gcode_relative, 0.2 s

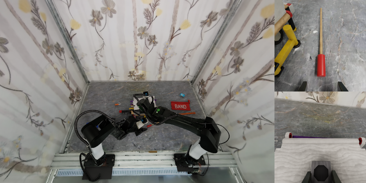R 334 -7 195, 81 10 -58, 15 -99 3, 27. L 224 -10 29, 30 -79 -53, -94 -35 0, 41. Camera -127 63 893, 64 -2 -77, -1 -100 1

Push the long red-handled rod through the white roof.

T1 G91 G1 X-0.5 Y0.0 Z0.0 A0.0 B0.0 C0.0 S13.4
T2 G91 G1 X2.8 Y-7.3 Z-4.5 A0.0 B0.0 C0.0 S41.9
